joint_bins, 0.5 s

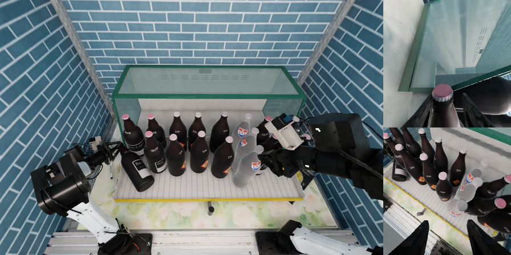R joints 34 63 99 -82 -1 -1, 192 -175 387, 58 39 -71, 56 -83 1, 59. L joints 38 110 49 21 74 -42, 395 413 117, 77 -62 -17, 2 -24 97, 44. Camera -61 61 798, 65 -2 -76, -1 -100 1

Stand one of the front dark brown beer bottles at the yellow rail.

128 128 128 128 128 128 165 125 129 127 137 125 122 119
